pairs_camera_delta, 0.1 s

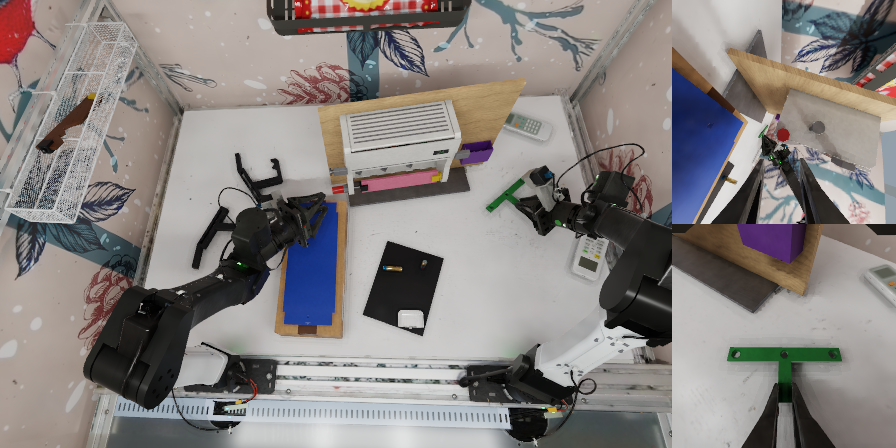R 450 -48 883, -42 -26 87, 77 -60 20, 13. L -32 -45 799, 71 -56 42, -12 -68 -72, 35. Camera 853, -8 -39 -92

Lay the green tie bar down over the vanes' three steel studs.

R: position x=-32 y=+1 z=-39 rotation rx=-2.2 ry=+3.0 rz=+0.0 grip=-7 | L: position x=+0 y=+0 z=+0 rotation rx=+0.0 ry=+0.0 rz=+0.1 grip=+1
